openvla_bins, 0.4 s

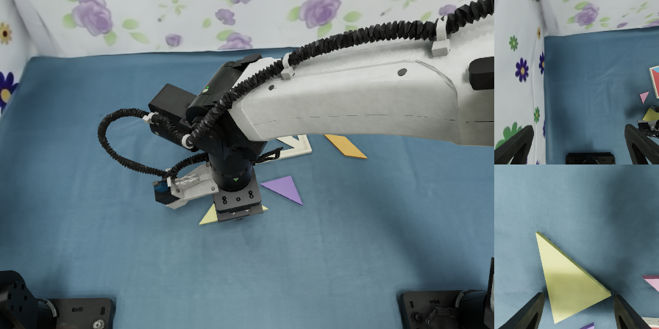R -23 57 517, -1 48 88, -23 -85 47, 70. L -331 -161 283, -3 2 100, 100 1 3, 94. Camera 497, 3 -47 -88

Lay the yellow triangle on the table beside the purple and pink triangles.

130 105 84 136 114 137 195 128 128 128 128 128 128 255
